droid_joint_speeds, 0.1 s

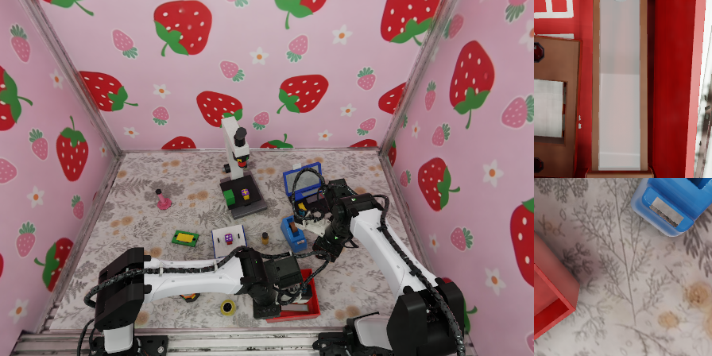R joints 13 75 62 -69 -8 -45, 225 -230 136, 10 17 -98, 85 -53 0, 60. L joints -75 110 83 -53 4 11, 88 -78 67, -2 -18 -98, -100 -5 3, 26. Camera -141 -67 884, 64 -1 -77, -2 -100 -1

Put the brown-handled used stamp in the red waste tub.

[0.00, 0.00, 0.00, 0.00, 0.00, 0.00, 0.36, 0.01, 0.00, -0.01, 0.01, -0.02, 0.01, 0.84]
